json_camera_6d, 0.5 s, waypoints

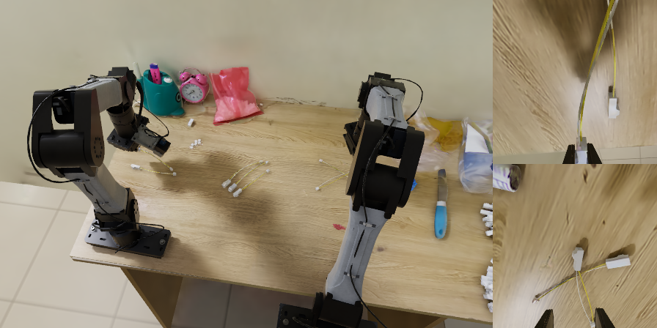R 288 -18 995, 2 53 85, 26 82 -51, 33. L -303 -47 1040, -5 48 88, -39 80 -45, 10. Camera 874, 0 -59 -81
{"right": {"position": [0.288, -0.018, 0.995], "rotation": [0.966, -0.227, 0.122, 0.257, 0.819, -0.514], "gripper": 0.033}, "left": {"position": [-0.303, -0.047, 1.040], "rotation": [0.919, 0.366, -0.149, -0.393, 0.800, -0.454], "gripper": 0.010}}

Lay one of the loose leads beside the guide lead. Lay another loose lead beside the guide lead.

{"right": {"position": [0.298, -0.011, 1.015], "rotation": [0.969, -0.211, 0.129, 0.247, 0.810, -0.532], "gripper": 0.034}, "left": {"position": [-0.303, -0.047, 1.040], "rotation": [0.918, 0.367, -0.150, -0.393, 0.800, -0.454], "gripper": 0.003}}
